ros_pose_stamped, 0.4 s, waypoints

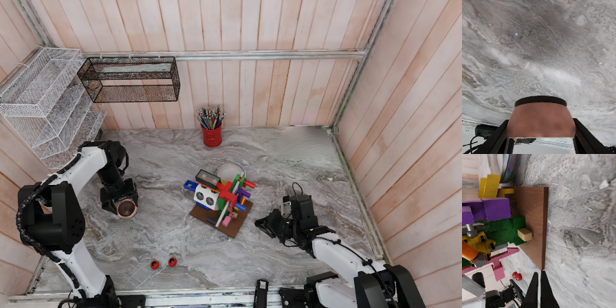R 230 -155 59, 41 70 -59, -29 -51 -81, 1. L 288 300 89, -22 -8 -97, 39 -92 -1, 63. Camera -115 -55 858, 63 -1 -77, -3 -100 -1
right_pose: {position: {x: 0.2296, y: -0.1551, z: 0.0593}, orientation: {x: -0.861, y: 0.229, z: -0.123, w: 0.437}}
right_gripper: {position: 0.0013}
left_pose: {position: {x: 0.2878, y: 0.2995, z: 0.0888}, orientation: {x: 0.973, y: 0.199, z: -0.116, w: 0.018}}
left_gripper: {position: 0.0631}

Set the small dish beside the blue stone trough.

right_pose: {position: {x: 0.2297, y: -0.1551, z: 0.0593}, orientation: {x: -0.861, y: 0.229, z: -0.124, w: 0.437}}
right_gripper: {position: 0.0018}
left_pose: {position: {x: 0.3685, y: 0.2111, z: 0.0832}, orientation: {x: 0.854, y: 0.482, z: -0.147, w: 0.130}}
left_gripper: {position: 0.0527}
